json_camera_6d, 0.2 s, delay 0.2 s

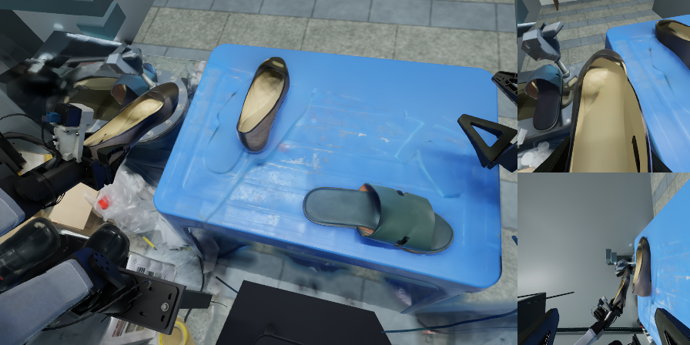R 309 -95 425, -67 -64 39, 13 41 90, 91. L -281 -56 597, 43 -53 73, 89 39 -24, 57. Camera 708, -13 -39 -91
{"right": {"position": [0.309, -0.095, 0.425], "rotation": [0.732, -0.653, 0.193, 0.130, 0.412, 0.902], "gripper": 0.091}, "left": {"position": [-0.281, -0.056, 0.597], "rotation": [0.159, -0.750, -0.642, 0.887, 0.394, -0.240], "gripper": 0.057}}

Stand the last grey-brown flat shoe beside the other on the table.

{"right": {"position": [0.309, -0.095, 0.425], "rotation": [0.732, -0.654, 0.191, 0.131, 0.410, 0.903], "gripper": 0.092}, "left": {"position": [-0.194, -0.124, 0.579], "rotation": [0.029, -0.758, -0.652, 0.938, 0.246, -0.244], "gripper": 0.017}}
